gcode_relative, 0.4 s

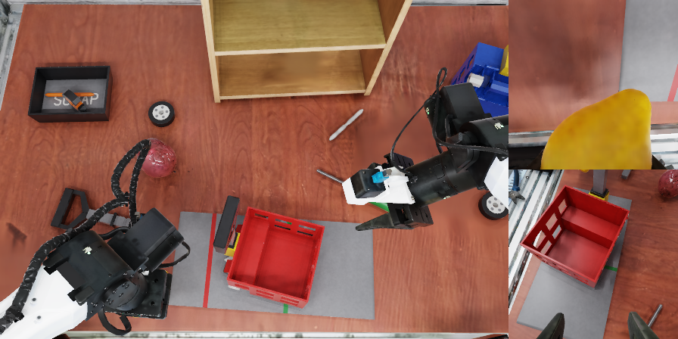R 231 -137 181, -12 70 -70, 98 18 1, 50. L 115 199 84, -1 1 -100, -8 -100 -1, 65. Camera 22 22 855, 37 0 -93, 0 -100 0

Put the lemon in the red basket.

T1 G91 G1 X0.0 Y0.0 Z0.0 A0.0 B0.0 C0.0 S51.0
T2 G91 G1 X-30.7 Y-21.8 Z24.0 A-0.2 B-0.3 C-15.7 S24.1
